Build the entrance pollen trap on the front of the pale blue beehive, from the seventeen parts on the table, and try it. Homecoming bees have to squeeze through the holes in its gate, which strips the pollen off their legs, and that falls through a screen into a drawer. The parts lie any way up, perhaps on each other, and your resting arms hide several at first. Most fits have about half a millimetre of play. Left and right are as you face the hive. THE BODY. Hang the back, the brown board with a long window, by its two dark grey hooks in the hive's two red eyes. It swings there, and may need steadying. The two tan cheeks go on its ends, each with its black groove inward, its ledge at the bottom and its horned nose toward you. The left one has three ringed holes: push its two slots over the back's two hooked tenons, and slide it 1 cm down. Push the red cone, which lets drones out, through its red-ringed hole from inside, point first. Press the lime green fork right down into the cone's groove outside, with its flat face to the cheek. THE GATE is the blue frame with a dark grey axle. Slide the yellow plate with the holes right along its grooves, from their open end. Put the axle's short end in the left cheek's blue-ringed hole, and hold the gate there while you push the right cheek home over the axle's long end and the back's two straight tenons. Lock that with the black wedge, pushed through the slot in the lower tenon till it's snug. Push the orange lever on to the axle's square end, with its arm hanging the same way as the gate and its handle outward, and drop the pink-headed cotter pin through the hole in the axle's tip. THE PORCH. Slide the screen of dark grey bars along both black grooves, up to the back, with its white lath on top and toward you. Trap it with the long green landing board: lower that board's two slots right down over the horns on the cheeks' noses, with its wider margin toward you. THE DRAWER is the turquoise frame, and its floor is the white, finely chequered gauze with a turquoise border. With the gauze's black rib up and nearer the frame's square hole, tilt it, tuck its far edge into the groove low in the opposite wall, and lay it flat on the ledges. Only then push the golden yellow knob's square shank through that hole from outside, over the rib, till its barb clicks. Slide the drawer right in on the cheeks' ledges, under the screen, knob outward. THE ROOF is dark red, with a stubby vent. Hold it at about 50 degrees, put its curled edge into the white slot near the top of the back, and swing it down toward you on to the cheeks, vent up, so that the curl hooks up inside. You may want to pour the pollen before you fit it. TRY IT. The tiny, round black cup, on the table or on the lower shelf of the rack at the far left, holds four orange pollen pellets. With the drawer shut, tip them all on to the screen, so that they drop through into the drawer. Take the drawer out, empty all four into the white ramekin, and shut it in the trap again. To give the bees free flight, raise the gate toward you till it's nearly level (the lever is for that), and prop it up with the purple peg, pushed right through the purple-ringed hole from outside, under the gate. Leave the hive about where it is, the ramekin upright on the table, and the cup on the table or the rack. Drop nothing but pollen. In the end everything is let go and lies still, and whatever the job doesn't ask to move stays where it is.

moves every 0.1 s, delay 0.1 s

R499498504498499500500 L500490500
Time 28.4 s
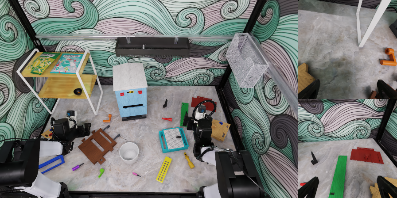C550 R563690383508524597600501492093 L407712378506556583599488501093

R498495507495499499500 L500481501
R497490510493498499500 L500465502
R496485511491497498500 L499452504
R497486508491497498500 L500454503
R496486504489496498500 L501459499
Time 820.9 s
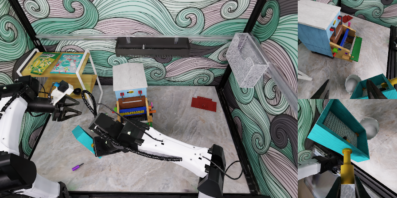C550 R452662319440579515576550541022 L430646357579553530540491409058

R496500502
R498501501
R499502501
R499502501
R499502501
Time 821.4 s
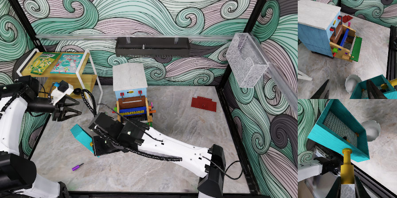C550 R452661319440578516576550541022 L430646357579553530540491409058

R499502501
hold
hold
hold
hold
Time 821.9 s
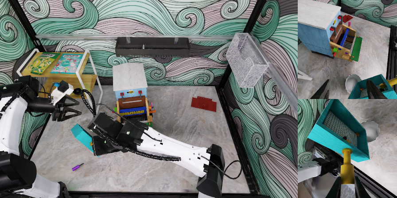C550 R451662320440578517577549541022 L430646357579553530540491409058

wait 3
R501500502497501501490
R501500504495502503490
R500500505491504506490
R500500508487506508490
R500501509485508510490
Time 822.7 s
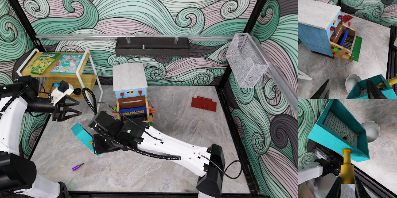C550 R451661322438577516576554536022 L430646357579553530540491409058

R501502507484508511490
R501501505483507512490
R501496504483507514490
R501489504484507515490
R502486503485507516490
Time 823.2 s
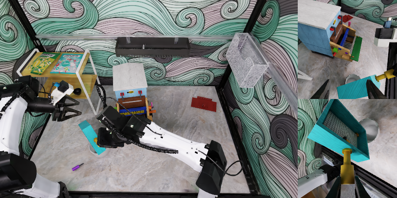C550 R452667328434575511575564515022 L430646357579553530540491409058

R502485502485506517490
R503486502485506517490
R502488503484506517490
R502488503485506517490
R504489502485504518490
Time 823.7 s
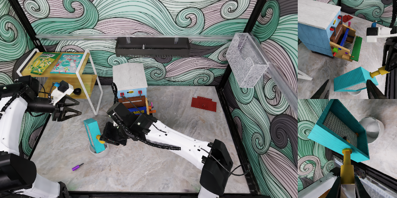C550 R453668332426567507567574494022 L430646357579553530540491409058

R507489502486503519490
R511489502488500521490
R513489502490498523490
R514490501491496525490
R513489500492495525490
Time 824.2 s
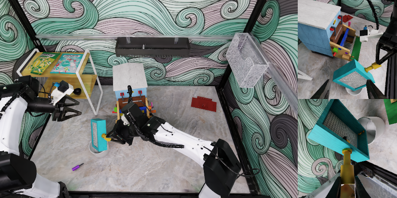C550 R459674337417555504553581476022 L430646357579553530540491409058

R512489499492495526490
R510487498493494526490
R506483495496494522490
R505481494498493520490
R504482493499493519490
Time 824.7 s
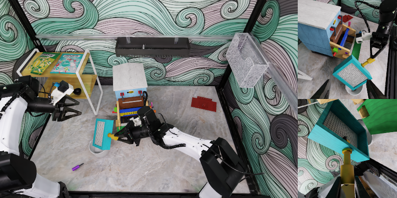C550 R464677341407538501535587466022 L430646357579553530540491409058

R507489493498493517490
R507493493498494513490
R505495493498494511490
R505498493498494510490
R506503493497494509490
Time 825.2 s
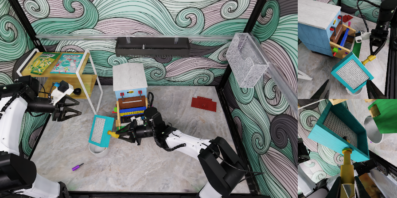C550 R465675342403524499523591465022 L430646357579553530540491409058

R507506493496495508490
R506504493497495507490
R505501492498495506490
R504499492499495505490
R504499492500495504490
